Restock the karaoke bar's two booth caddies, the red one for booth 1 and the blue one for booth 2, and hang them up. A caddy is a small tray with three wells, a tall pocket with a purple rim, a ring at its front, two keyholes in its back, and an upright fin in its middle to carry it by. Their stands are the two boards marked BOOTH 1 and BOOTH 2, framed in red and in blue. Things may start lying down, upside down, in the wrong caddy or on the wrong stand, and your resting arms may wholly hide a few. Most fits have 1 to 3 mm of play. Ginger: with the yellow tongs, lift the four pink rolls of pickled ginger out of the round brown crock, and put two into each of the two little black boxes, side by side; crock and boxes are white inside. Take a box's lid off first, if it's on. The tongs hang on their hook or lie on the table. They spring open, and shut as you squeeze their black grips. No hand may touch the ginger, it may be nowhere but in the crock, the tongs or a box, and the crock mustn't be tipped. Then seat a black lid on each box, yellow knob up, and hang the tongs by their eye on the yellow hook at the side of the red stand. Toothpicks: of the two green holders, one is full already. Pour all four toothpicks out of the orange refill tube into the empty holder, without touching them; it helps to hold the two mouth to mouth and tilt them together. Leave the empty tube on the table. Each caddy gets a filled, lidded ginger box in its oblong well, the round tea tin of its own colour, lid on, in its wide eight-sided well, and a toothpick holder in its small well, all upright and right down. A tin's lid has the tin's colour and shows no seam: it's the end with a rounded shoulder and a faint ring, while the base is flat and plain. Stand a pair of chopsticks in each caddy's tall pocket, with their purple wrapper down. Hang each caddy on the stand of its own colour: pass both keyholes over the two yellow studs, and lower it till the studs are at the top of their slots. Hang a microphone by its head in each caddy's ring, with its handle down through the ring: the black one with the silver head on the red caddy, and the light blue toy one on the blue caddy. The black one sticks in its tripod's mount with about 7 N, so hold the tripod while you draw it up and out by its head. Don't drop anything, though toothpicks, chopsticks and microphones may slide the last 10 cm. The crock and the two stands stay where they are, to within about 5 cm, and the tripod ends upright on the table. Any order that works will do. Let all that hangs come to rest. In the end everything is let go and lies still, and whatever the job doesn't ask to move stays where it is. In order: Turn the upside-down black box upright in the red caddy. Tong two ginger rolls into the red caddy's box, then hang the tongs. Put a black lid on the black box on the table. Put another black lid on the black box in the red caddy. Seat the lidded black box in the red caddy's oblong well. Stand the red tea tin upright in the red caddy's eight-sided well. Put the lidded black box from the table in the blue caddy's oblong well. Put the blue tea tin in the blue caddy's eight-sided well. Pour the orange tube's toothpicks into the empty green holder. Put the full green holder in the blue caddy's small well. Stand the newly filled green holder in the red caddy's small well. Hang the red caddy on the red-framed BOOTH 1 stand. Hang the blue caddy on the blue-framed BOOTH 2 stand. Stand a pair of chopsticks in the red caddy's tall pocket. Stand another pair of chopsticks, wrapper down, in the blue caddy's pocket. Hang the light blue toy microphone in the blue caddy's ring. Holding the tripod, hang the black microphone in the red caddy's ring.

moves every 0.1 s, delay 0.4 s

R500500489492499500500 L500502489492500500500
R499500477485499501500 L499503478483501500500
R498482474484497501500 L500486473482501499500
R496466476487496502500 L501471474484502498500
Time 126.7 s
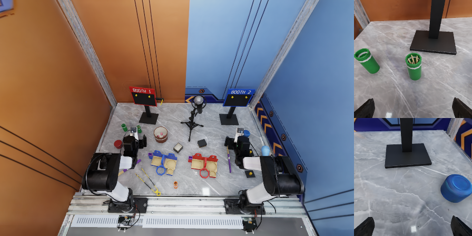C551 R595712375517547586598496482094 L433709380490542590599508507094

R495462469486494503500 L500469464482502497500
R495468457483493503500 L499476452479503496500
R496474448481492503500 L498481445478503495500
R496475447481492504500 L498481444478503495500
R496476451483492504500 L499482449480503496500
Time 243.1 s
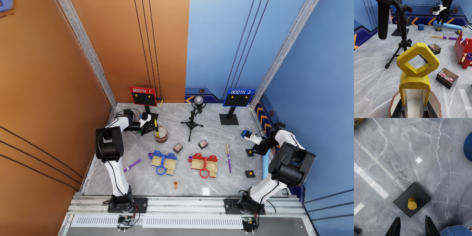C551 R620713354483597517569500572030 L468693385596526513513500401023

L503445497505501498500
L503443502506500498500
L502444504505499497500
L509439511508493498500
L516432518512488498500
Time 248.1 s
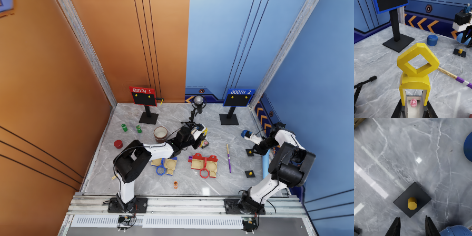C551 R620713354483597517569500572030 L541692368580535549553499415023

L501489500502500497500
L500493500
L499496500
L499497500
L499497500
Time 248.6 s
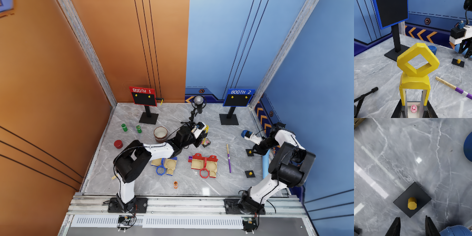C551 R620713354483597517569500572030 L543686369582527551553500415023

L499497500
L499497500
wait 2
L499504500
L499504500
L499504500
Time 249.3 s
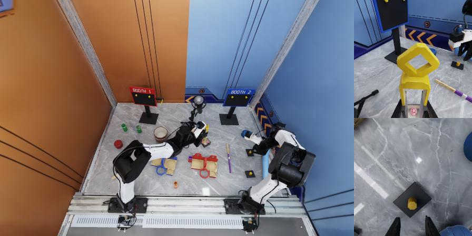C551 R620713354483597517569500572030 L543684369582525551553500415023

L499503500
L500502500
hold
hold
hold
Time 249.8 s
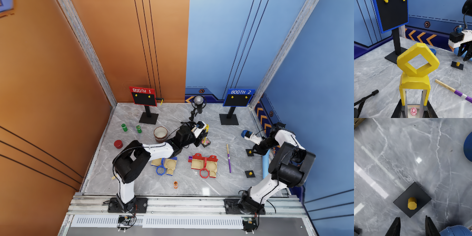C551 R620713354483597517569500572030 L543684369582525551553500415023

L504501502
L507502503
L507502503
L507507504
L508513503
L509515504498501502500
L509518504498501503500
L509519504498501503500
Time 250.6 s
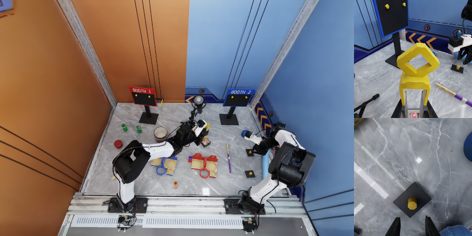C551 R620713354483597517569500572030 L544681370583523551553500415023

L507518502498501503500
L505518501498500503500
L504517500498500503500
L504517500498500503500
L503517500498501503500
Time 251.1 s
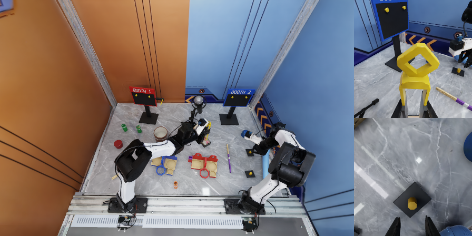C551 R620713354483597517569500572030 L546680372583522551553500415023

L503517500498501503500
L502515500498500503500
L501510500
L501503500
hold
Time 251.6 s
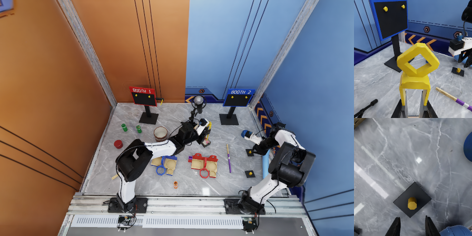C551 R620713354483597517569500572030 L547681372583523551552500415023

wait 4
L499502502501500499500
L499504503
L498506502
L498506501
L497505499
L495506498
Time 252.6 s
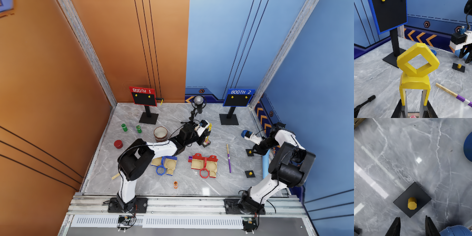C551 R620713354483597517569500572030 L547685372582526550552500415023

L495510497
L495512497501500499500
L496514498
L496514498
L496512499
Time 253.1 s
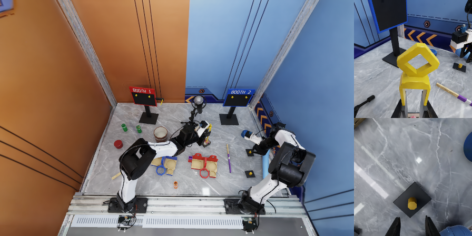C551 R620713354483597517569500572030 L547687372583525550552500415023

L496511499
L496511498500501500500
L496512498
L496510498
L496508499
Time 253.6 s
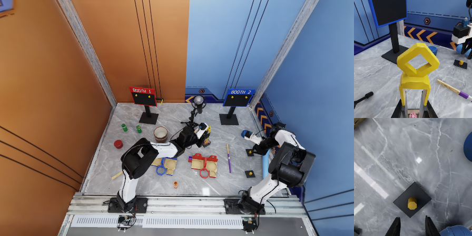C551 R620713354483597517569500572030 L547691371583525550552500415023

L495506499
L495505498
L496505498
L495505498
L496503499
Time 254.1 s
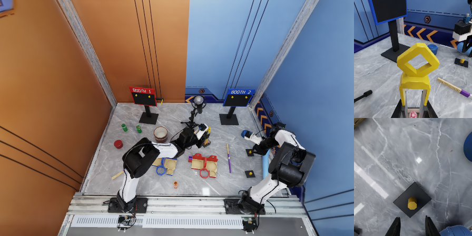C551 R620713354483597517569500572030 L547693371583525550552500415023

L498501500
hold
hold
hold
hold
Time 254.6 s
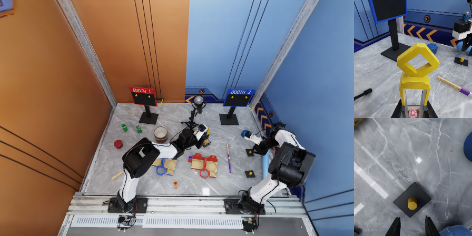C551 R620713354483597517569500572030 L546694371583525550552500415023

L500500500500500500514
hold
L500500500500500500496
L500501500500500501488
L499501500500499501493
hold
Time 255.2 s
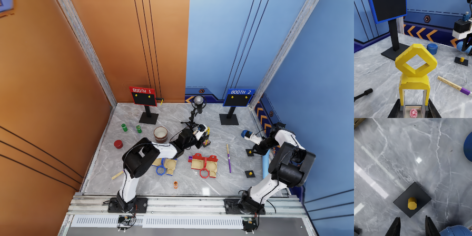C551 R620713354483597517569500572030 L546694371583525550552500414032

hold
hold
hold
hold
hold
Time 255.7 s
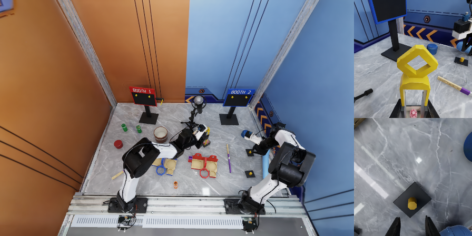C551 R620713354483597517569500572030 L546694371583525550552500414026

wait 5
L501495499499501500500
L501490498498501501500
L502483498
L503474499
L502468502499499499500
L502464504500498498500
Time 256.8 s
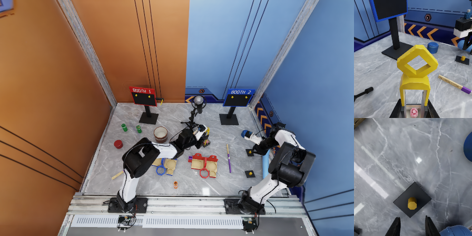C551 R620713354483597517569500572030 L546695371582526550552500415026

L498461506497493497500
L494460507495489497500
L480458510493484495500
L467456513492482494500
L457463514493482493487
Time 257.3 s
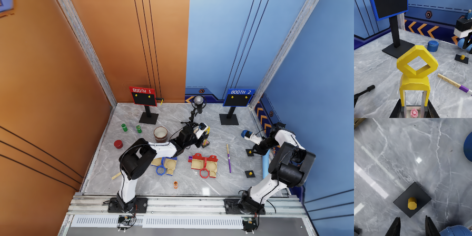C551 R620713354483597517569500572030 L545691371581531550553500415026

L452473513493484494487
L449486513492485496492
L466495508493490498494
L468495505494491497494
L465494503495491497494
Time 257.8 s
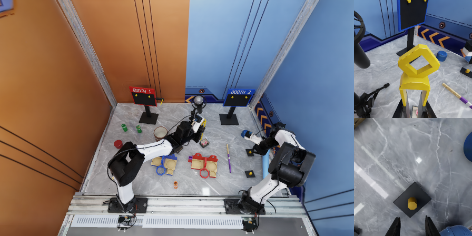C551 R620713354483597517569500572030 L536678374572531562566492426020

L456492504495490496504
L465488506497492496500
L466488506497492496500
L465492504496492496500
L458495503495490496500
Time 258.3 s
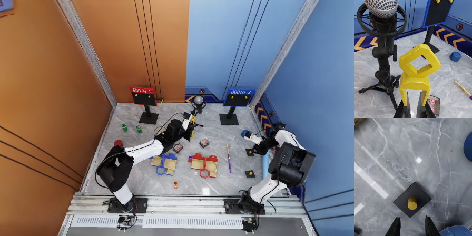C551 R620713354483597517569500572030 L521678377564536568576486436019

L467494503496492496500
L468492503496492495500
L466493503496491495500
L457495505495489495500
L466494504497491496500
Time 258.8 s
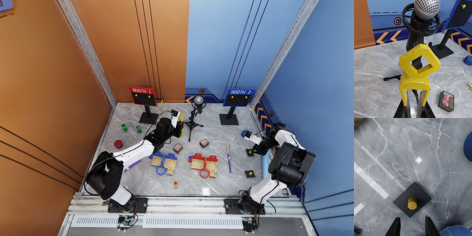C551 R620713354483597517569500572030 L505676381555538575583482448019

L469493506497490495500
L468494508497488495500
L472495507497489495500
L470496513498487495500
L474497515498486494500
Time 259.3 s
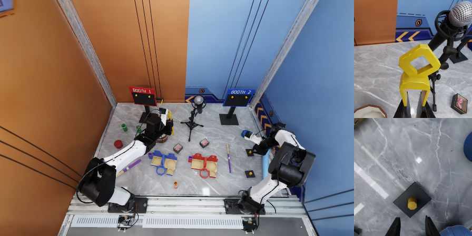C551 R620713354483597517569500572030 L490675383545540580589478460019

L479499519498487494500
L484502523498487495500
L491502524498489496500
L495499524500491496500
L498495522501492496500
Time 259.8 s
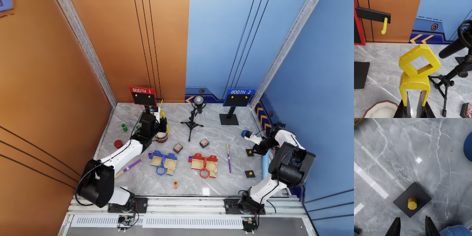C551 R620713354483597517569500572030 L480675387535541584593473474019

L499494520502494496500
L499491517502495496500
L500490515503496496500
L501489516503496496500
L501490515503496496500
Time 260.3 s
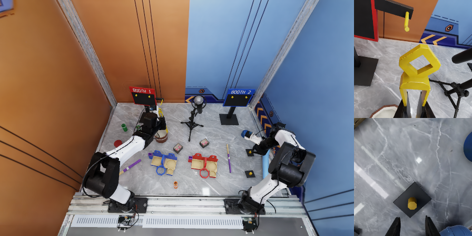C551 R620713354483597517569500572030 L477680393527545585595471485019

L501491515503496497500
L501492515503497497500
L502491515503497497500
L502490513503498497500
L501488510504498497500
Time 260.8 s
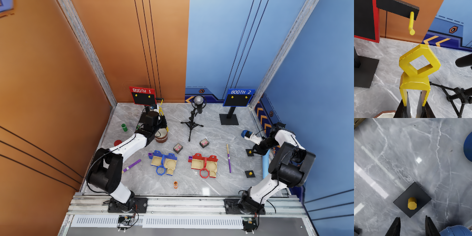C551 R620713354483597517569500572030 L478682397525546585595470489019

L501487509504498497500
L501487508504498497500
L501487508504498497500
L501489507504499497500
L501493505502499498500
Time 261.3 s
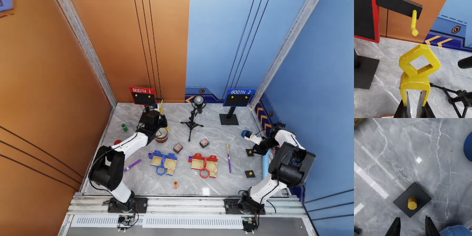C551 R620713354483597517569500572030 L478683398524547585595470490019

L500498503
hold
hold
hold
hold
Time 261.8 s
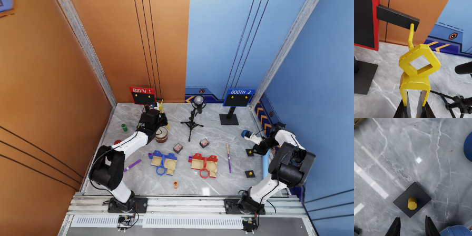C551 R620713354483597517569500572030 L478679400524543587594468490019

L499501503501500500500
L499501507503500500500
L500502509503500500500
L501502510503500500500
L501501510503501500500
L501499510504501500500
L502498510504501500500
L503499510504501500500
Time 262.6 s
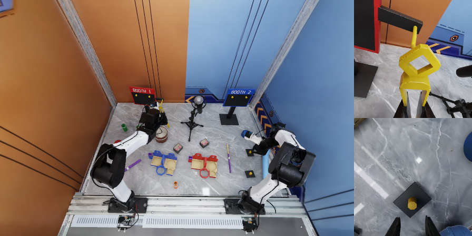C551 R620713354483597517569500572030 L478681402523542588594467491019

L504499510504502500500
L504499509504502500500
L503498507504502501500
L503499506503502501500
L503500506503502501500
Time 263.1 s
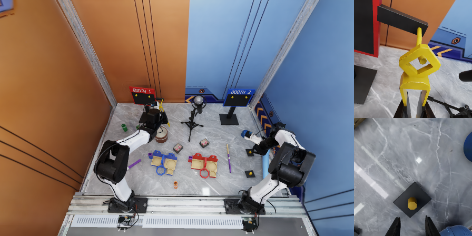C551 R620713354483597517569500572030 L478682406523540589594467491019

L502501505
L502501503
L502499502
L502499501
L502499501
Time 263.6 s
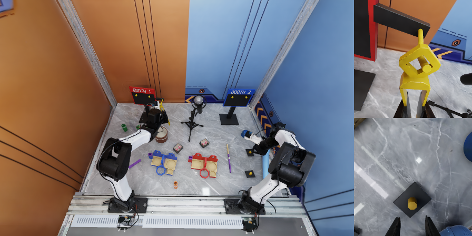C551 R620713354483597517569500572030 L478684409523538590594467491019

L502499500
L502499500
hold
hold
hold
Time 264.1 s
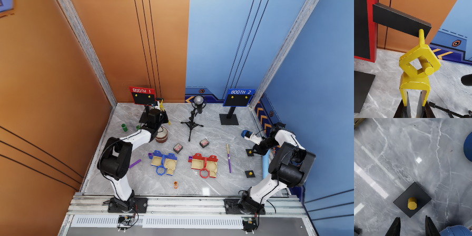C551 R620713354483597517569500572030 L478684409523537590594467490019

hold
hold
L499500502502500504500
L497499504504501508500
L497500506505501511500
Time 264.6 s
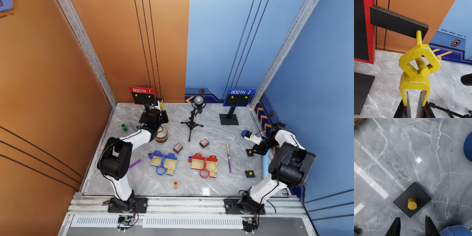C551 R620713354483597517569500572030 L479683409523536590594468489019

L496500506505501512500
L495499507505500512500
L494498506506500511500
L493497507507500511500
L494496507507500511500
L494498506506499510500
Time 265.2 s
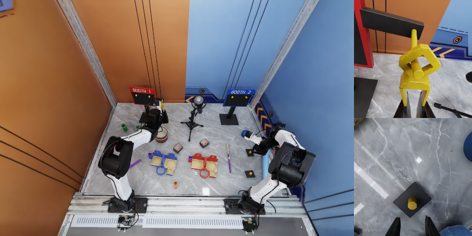C551 R620713354483597517569500572030 L478685411522536591596477485019

L495500505505499509500
L496499503504499506500
L497499502502499503500
L498499500
hold
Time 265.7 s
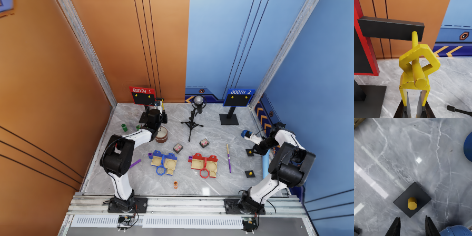C551 R620713354483597517569500572030 L476685413519533592598490483019

L499499500501499501528
L499499500501499501528
L499500500501499500516
L499502499
L499503498
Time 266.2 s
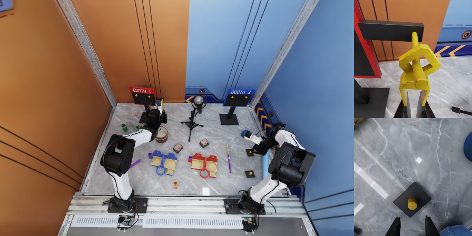C551 R620713354483597517569500572030 L476685414518532593598494483025

L499505498
L500505498
L500505498
L500505498
L500505498
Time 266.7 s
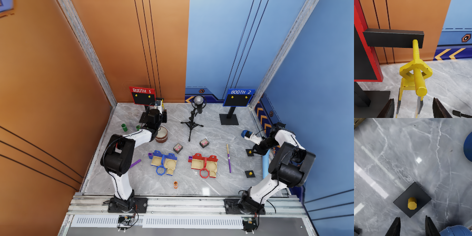C551 R620713354483597517569500572030 L475684414517530594598495484046

L500505498
L500503498
L500502499
hold
hold
